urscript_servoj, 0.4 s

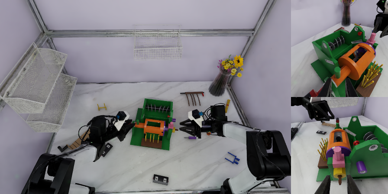R joints 1 92 43 -5 -70 -50, 309 -140 129, 18 94 -29, 98 -21 -5, 24. L joints -13 79 25 35 38 15, 322 118 148, 57 -78 -26, -81 -59 -3, 23. Camera -116 60 878, 64 -2 -77, -2 -100 0
servoj([0.0157, 1.6063, 0.7419, -0.0826, -1.2206, -0.8745]) # right
rq_move(190) # right
servoj([-0.2353, 1.3854, 0.4369, 0.6054, 0.6560, 0.2533]) # left
rq_move(193) # left

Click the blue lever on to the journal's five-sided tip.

servoj([0.0127, 1.5965, 0.7440, -0.0461, -1.2564, -0.8775]) # right
rq_move(189) # right
rq_move(192) # left
